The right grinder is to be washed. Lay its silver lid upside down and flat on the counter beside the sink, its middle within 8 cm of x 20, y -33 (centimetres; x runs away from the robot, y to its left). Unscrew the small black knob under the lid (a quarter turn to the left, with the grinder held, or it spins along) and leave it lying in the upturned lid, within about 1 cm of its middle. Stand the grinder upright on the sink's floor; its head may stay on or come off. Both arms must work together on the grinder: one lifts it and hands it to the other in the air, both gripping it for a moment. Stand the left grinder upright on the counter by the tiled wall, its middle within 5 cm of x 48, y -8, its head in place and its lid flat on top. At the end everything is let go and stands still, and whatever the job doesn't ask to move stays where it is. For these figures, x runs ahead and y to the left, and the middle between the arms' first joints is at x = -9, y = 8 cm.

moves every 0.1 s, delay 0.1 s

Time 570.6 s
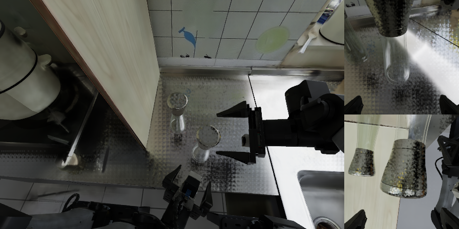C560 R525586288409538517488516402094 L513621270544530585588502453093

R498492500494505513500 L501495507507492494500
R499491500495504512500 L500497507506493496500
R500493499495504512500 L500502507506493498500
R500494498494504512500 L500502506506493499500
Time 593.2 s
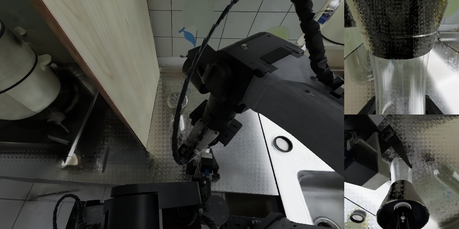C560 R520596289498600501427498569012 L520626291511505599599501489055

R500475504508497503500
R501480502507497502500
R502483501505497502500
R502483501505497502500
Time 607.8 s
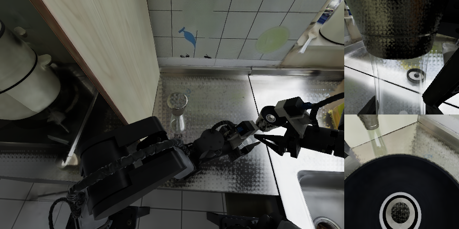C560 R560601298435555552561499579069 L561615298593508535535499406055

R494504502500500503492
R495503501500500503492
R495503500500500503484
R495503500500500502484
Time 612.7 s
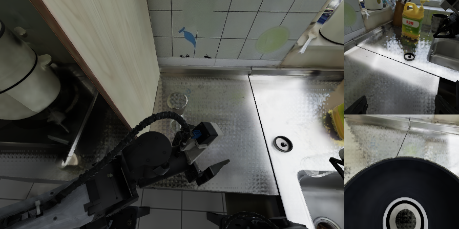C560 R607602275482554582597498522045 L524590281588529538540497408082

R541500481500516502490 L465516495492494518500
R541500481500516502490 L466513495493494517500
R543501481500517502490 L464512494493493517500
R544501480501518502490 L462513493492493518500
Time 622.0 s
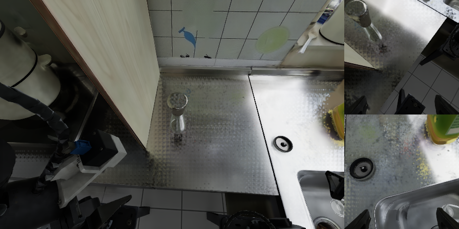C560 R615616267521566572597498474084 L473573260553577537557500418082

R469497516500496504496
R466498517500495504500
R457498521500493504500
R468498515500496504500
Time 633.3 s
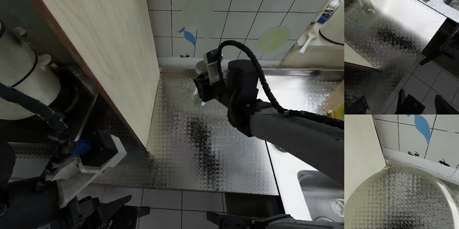C560 R522598347463539584591499541050 L473573260553577537557500418082

R524506528498502500490
R522507527498502500490
R523507527497503500490
R522508527497502501490
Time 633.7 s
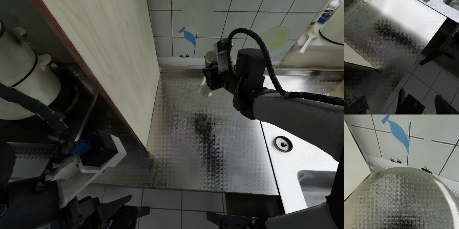C560 R531597358468538587593499535050 L473573260553577537557500418082

R522509526496502501490
R523513525496502501490
R520516521495502500490
R516517518495502500490
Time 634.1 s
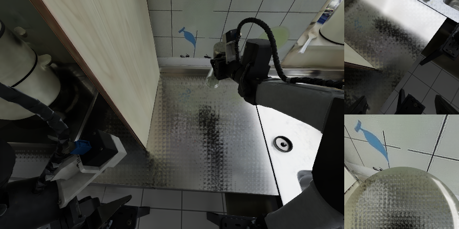C560 R539597369472536589595499531050 L473573260553577537557500418082

R510516511495501500490
R506519506495500501490
R504521502495499501490
R503522501496499501490
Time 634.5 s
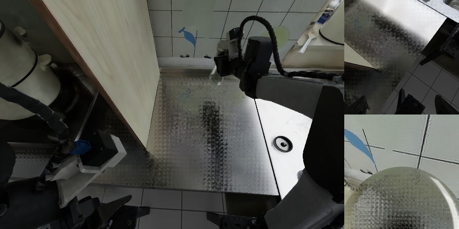C560 R543600374474537589596499528050 L473573260553577537557500418082

R502520501496499501490
R501516500
R499513500
R499511499
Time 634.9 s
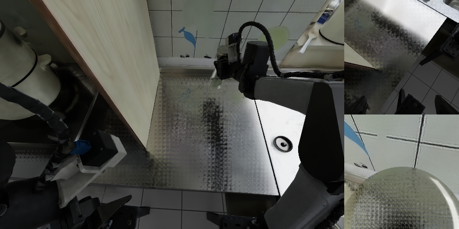C560 R544605375475540588596500528050 L473573260553577537557500418082

R499513499
R499514498
R499513497
R499513496
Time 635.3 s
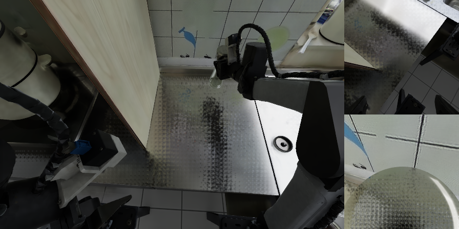C560 R544606376475539589596499528050 L473573260553577537557500418082

R499511495
R499511495
R499512495
R499512495
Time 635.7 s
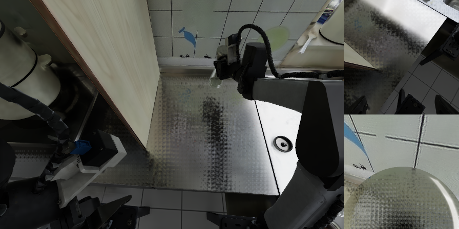C560 R544606376474538589596499528050 L473573260553577537557500418082

R499512495
R500510496
R500507497
R500503499
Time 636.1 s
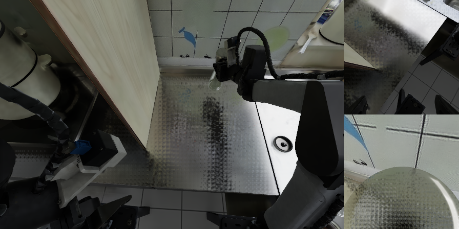C560 R544608375473540588596500529050 L473573260553577537557500418082

R500503499
R500503499
R500502499
R500502499
R500502499
R500502499
R500502499
R500502499
R500502499
R500502499499500500514
R500502499
R500503499
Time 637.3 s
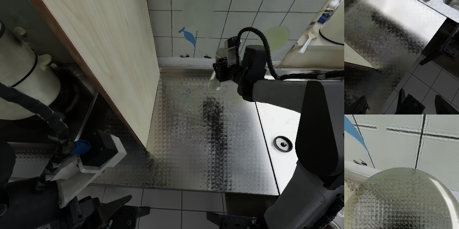C560 R544607375473539588596500529057 L473573260553577537557500418082

R500505498498500500491
R500506498498500500492
R500506498498500500494
R501506498
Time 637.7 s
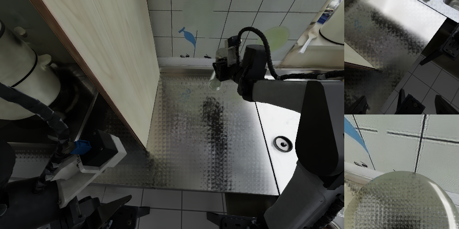C560 R544607375473538588596500529054 L473573260553577537557500418082

R501505498
R501505498
R501505498
R501505498
R501503499498501499518
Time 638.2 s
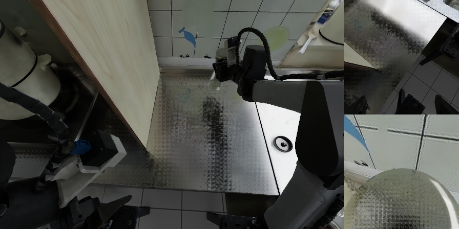C560 R544608375473539588596500530053 L473573260553577537557500418082

R501502500499501499518
R501500500500501499510
R500498501
R500498501
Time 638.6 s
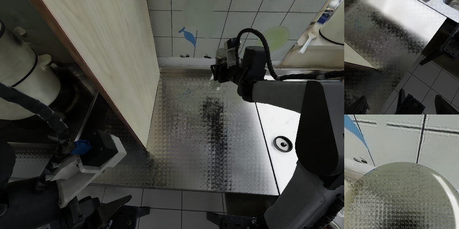C560 R544609374473540587596501529070 L473573260553577537557500418082

R500498501
R504489486
R508479471
R511471461
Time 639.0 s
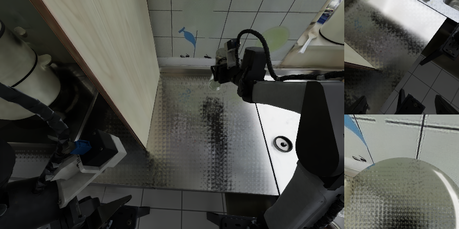C560 R545610372474542587596501529070 L473573260553577537557500418082

R512461464504500500500
R508463471505499501500
R503479481502498501500
R501490483
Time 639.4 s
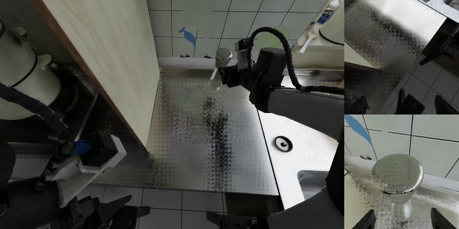C560 R549601362476540589596499527070 L473573260553577537557500418082

R501494483499497501500
R502492481
R502486484
R500485487502498501500
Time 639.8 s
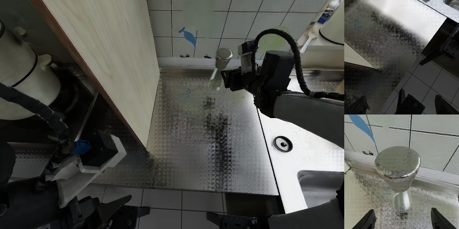C560 R550600357475541588596500527070 L473573260553577537557500418082

R499487488
R499490488
R501491489
R501490489
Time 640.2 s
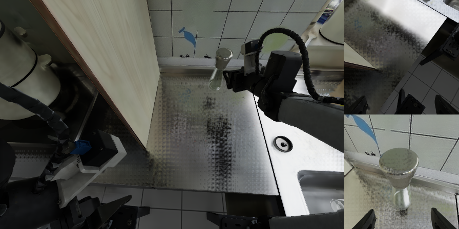C560 R551598354475541588596500527070 L473573260553577537557500418082

R500491492
R498492494
R497493496
R498494496
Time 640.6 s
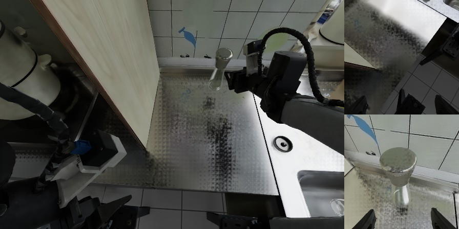C560 R552597352475541588596500527070 L473573260553577537557500418082

R498494496
R498493496
R498493497
R498495499
hold
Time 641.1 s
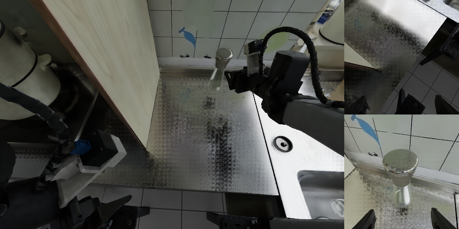C560 R551596352474540588596500528070 L473573260553577537557500418082

hold
hold
hold
hold
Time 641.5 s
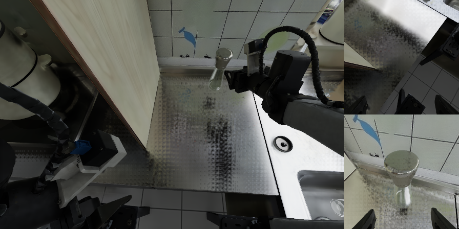C560 R551595351473539588596500529070 L473573260553577537557500418082

hold
hold
hold
hold
